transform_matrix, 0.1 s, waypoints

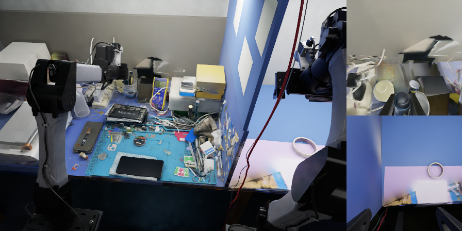R 276 -333 316, 49 1 -87, -1 -100 -1, 92. L 616 254 138, 86 -12 -49, -9 -99 9, 21. Camera -245 -62 709, 72 8 -69, 11 -99 0
right matrix: 0.872 -0.006 0.489 0.276 -0.011 -1.000 0.007 -0.333 0.489 -0.012 -0.872 0.316; gripper: 0.092
left matrix: 0.496 -0.093 0.863 0.616 0.029 -0.992 -0.124 0.254 0.868 0.086 -0.490 0.138; gripper: 0.021

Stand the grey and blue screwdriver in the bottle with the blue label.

right matrix: 0.872 -0.006 0.490 0.276 -0.011 -1.000 0.007 -0.333 0.490 -0.012 -0.872 0.316
left matrix: 0.498 -0.089 0.862 0.616 0.029 -0.992 -0.119 0.254 0.866 0.085 -0.492 0.138; gripper: 0.035
